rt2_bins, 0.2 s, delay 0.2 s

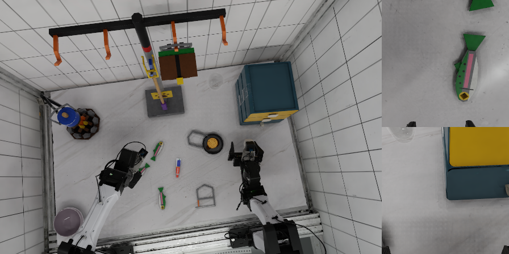R 383 -321 73, 88 -12 -46, -13 -99 1, 94. L 334 169 90, 11 4 -99, -69 -72 -11, 38. Camera 283 -74 1164, 19 -3 -98, -14 -99 0

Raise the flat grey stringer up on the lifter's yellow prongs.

0 128 128 128 128 128 128 0 129 128 129 128 126 129 147
